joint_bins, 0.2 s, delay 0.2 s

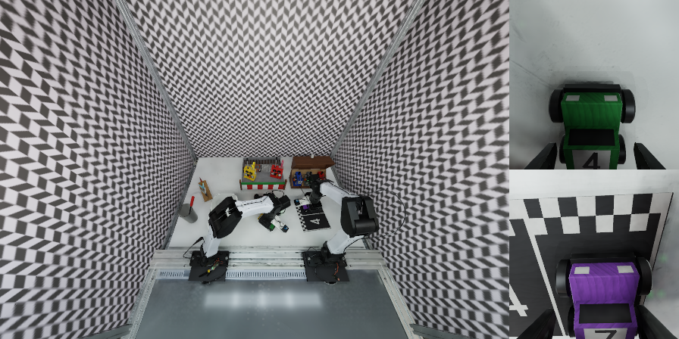R joints 5 97 60 -51 4 -91, 288 -288 39, 1 -6 -100, 99 11 1, 64. L joints -61 115 84 -60 -2 69, 185 -13 44, 0 2 -100, -77 64 1, 63. Camera -112 59 896, 63 1 -77, 0 -100 -1

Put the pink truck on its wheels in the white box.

129 122 146 104 128 129 155 135 113 123 124 134 122 154
